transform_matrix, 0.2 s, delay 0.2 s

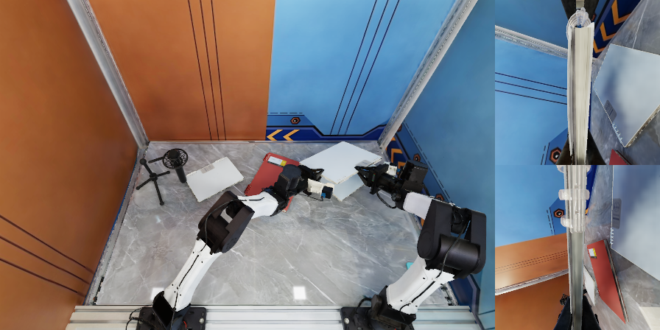R 463 -333 157, 77 56 -31, -32 -8 -94, 9. L 461 -194 146, 54 -83 -11, -33 -9 -94, 9. Camera -111 77 890, 63 0 -77, 0 -100 0
right matrix: 0.556 -0.322 0.767 0.463 -0.822 -0.077 0.564 -0.333 -0.123 -0.944 -0.307 0.157; gripper: 0.009
left matrix: -0.772 -0.329 0.544 0.461 -0.548 -0.091 -0.831 -0.194 0.323 -0.940 -0.110 0.146; gripper: 0.009

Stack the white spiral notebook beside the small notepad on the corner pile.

right matrix: 0.519 -0.419 0.745 0.498 -0.837 -0.072 0.543 -0.385 -0.174 -0.905 -0.388 0.138; gripper: 0.004
left matrix: -0.743 -0.425 0.516 0.499 -0.537 -0.080 -0.840 -0.245 0.399 -0.901 -0.169 0.122; gripper: 0.005
